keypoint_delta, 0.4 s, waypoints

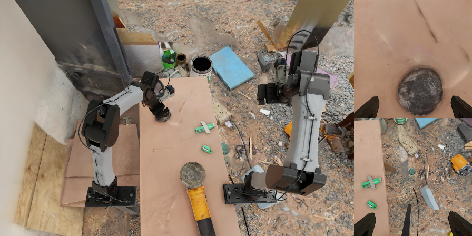R 324 656 450, -1 89 46, 100 1 1, 92. L -100 915 565, 32 93 20, 56 -2 -83, 91. Camera 967, -2 87 49, 100 2 0

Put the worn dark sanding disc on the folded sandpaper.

R500500500 L494488486504500502504495513
